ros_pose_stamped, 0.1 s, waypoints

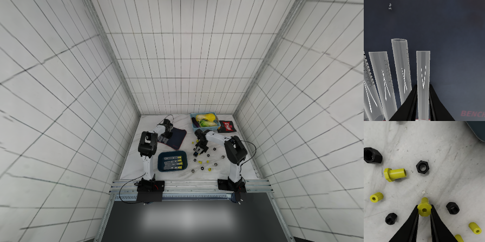R 254 -89 27, -21 16 -97, 64 77 -1, 21. L 429 205 17, 23 -9 -97, -38 -92 0, 18. Camera -126 69 923, 64 0 -76, -1 -100 0
right_pose: {position: {x: 0.2541, y: -0.0887, z: 0.0271}, orientation: {x: -0.338, y: -0.932, z: -0.038, w: 0.127}}
right_gripper: {position: 0.0208}
left_pose: {position: {x: 0.4291, y: 0.2052, z: 0.0174}, orientation: {x: 0.973, y: -0.195, z: 0.122, w: 0.023}}
left_gripper: {position: 0.0182}

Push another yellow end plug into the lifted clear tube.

right_pose: {position: {x: 0.2555, y: -0.0864, z: 0.0462}, orientation: {x: -0.338, y: -0.931, z: -0.038, w: 0.129}}
right_gripper: {position: 0.0054}
left_pose: {position: {x: 0.4279, y: 0.2053, z: 0.0382}, orientation: {x: 0.972, y: -0.199, z: 0.123, w: 0.026}}
left_gripper: {position: 0.0040}
